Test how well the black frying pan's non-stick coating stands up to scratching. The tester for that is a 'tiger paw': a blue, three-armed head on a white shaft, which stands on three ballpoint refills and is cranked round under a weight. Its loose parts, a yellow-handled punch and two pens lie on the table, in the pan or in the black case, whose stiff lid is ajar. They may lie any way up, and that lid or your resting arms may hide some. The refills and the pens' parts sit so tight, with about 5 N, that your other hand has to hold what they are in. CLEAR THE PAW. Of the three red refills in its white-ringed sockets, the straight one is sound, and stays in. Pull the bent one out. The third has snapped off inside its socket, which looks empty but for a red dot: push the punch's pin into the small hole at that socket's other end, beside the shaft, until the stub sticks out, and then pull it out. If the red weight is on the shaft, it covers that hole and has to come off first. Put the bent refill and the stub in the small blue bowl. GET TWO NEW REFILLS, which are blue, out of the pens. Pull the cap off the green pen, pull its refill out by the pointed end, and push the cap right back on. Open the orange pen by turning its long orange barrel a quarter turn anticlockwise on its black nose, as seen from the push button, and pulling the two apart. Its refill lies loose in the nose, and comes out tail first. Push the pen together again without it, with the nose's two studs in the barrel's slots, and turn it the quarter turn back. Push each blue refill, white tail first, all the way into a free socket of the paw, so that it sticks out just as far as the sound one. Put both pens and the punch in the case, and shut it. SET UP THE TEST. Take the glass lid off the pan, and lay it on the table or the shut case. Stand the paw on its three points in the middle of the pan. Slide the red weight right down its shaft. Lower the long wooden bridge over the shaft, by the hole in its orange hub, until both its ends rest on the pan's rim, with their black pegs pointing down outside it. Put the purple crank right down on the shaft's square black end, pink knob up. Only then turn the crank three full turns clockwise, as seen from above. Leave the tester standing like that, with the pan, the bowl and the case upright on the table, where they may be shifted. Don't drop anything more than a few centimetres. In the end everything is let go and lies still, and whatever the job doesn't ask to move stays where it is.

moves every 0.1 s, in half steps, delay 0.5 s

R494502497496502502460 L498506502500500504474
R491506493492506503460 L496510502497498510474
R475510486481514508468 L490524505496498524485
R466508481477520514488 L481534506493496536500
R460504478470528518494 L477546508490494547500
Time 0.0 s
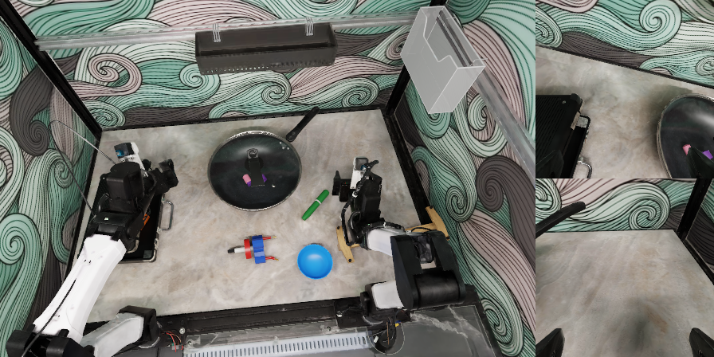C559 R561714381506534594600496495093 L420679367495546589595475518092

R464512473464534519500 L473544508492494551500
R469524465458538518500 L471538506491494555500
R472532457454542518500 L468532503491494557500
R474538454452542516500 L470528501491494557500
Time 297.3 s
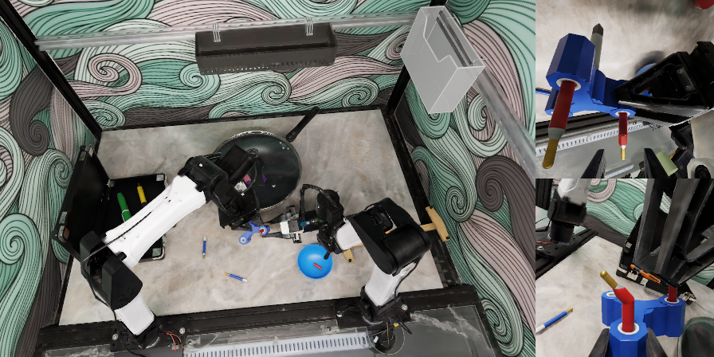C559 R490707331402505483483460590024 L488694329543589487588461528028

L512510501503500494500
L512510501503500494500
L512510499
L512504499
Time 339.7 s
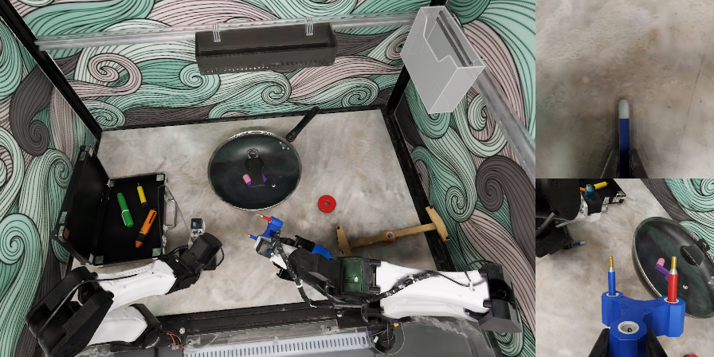C559 R498695318441551563547458578024 L445742330498582558600500503007

R488504499506494499490 L507426442475542508495
R470512499514484499490 L507428436473546508495
R456522498522474496490 L508426434473548506495
R444532495531464495490 L508424432473548506495
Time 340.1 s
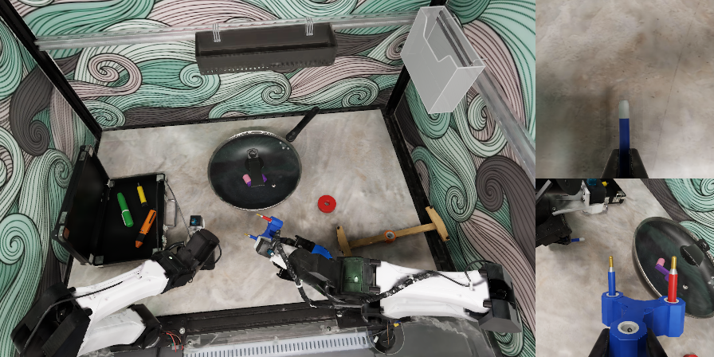C559 R498695318441551563547458578024 L447732327504584554600497496007

R436538493533458493490 L508424432474548504495
R431532490537454495490 L508424432474548504495
R428524492538452499490 L508424430474548504495
R426518492540452501490 L506426430474548504495
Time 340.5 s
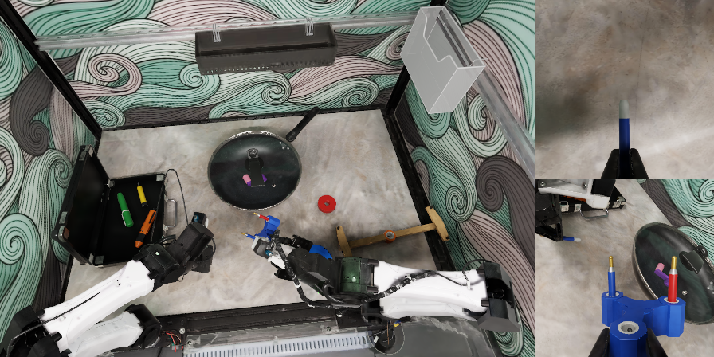C559 R493695319437546562543454578024 L450720319514591539596496473007

R427514490540450503490 L506432432474548504495
R427512488542450504490 L501446442480538502495
R429510486542450504490 L498458452484530503495
R435510484540450503490 L495472467492518501495
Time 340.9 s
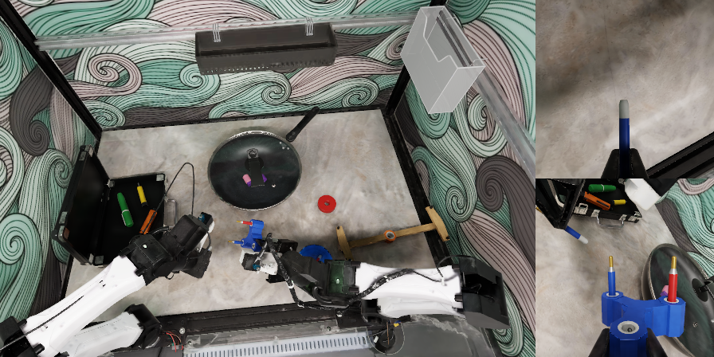C559 R485702318429542557527442577024 L452710312520595525589493455007

R445506483536454505490 L496480480496512502495
R457496484530462507490 L497484490500506500495
R465490483525468508490 L498482496
R471486485521472508490 L500482498
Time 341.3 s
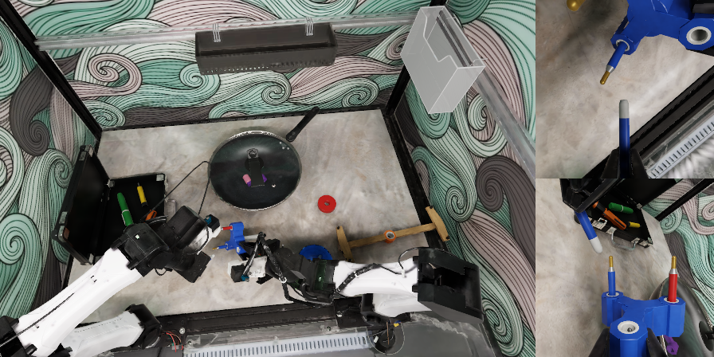C559 R474707318420536548510429569024 L454702305523597510579487440007

R479486490515480507490 L506484504
R487486493509486507490 L509490509
R493488493506490504490 L511496511
R495492494504490504490 L513502513
